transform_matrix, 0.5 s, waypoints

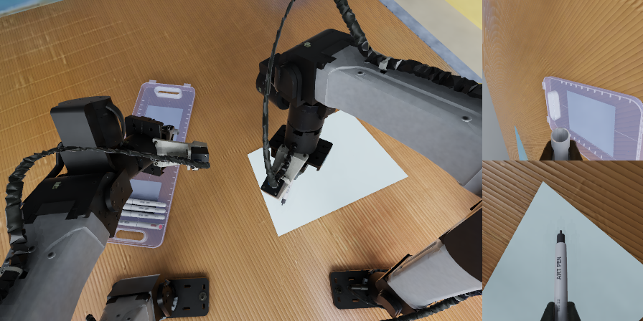R 232 -55 100, -32 -4 -95, 55 81 -22, 11. L 319 199 134, 71 -26 -66, -64 16 -75, 11. Camera 87 67 560, 36 -3 -93, -4 -100 1
right matrix: -0.773 0.549 -0.319 0.232 0.589 0.808 -0.037 -0.055 0.238 -0.216 -0.947 0.100; gripper: 0.011
left matrix: -0.304 -0.639 0.706 0.319 -0.951 0.163 -0.262 0.199 0.053 -0.752 -0.658 0.134; gripper: 0.011

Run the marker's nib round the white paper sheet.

right matrix: -0.766 0.541 -0.347 0.225 0.594 0.802 -0.060 -0.059 0.246 -0.253 -0.936 0.100; gripper: 0.009
left gripper: 0.000
